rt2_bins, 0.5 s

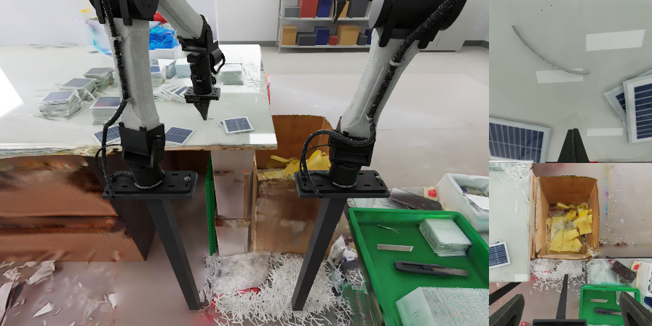R 272 -272 1104, 47 -1 -88, 1 -100 1, 92. L 290 132 819, 1 2 -100, -7 -100 -2, 0. Camera -413 4 1205, 77 0 -64, 0 -100 0

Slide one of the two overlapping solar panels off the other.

0 128 128 128 128 128 128 3 139 109 119 125 131 157 255
